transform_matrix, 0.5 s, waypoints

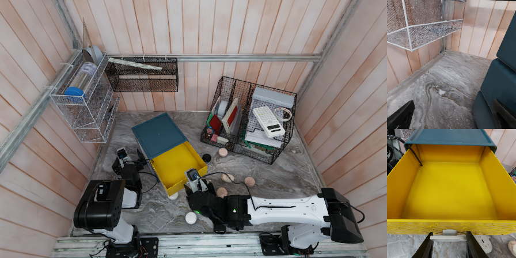R 181 72 193, 74 46 -48, 53 -85 1, 41. L 363 370 110, 91 38 -15, 40 -92 7, 97. Camera -111 66 888, 63 -1 -78, -2 -100 0
right matrix: 0.403 0.532 0.744 0.181 0.260 -0.847 0.465 0.072 0.877 0.006 -0.480 0.193; gripper: 0.041
left matrix: 0.114 0.395 0.911 0.363 0.123 -0.916 0.382 0.370 0.986 0.069 -0.153 0.110; gripper: 0.097

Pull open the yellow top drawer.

right matrix: 0.402 0.540 0.740 0.182 0.272 -0.842 0.466 0.070 0.874 0.014 -0.485 0.192; gripper: 0.060
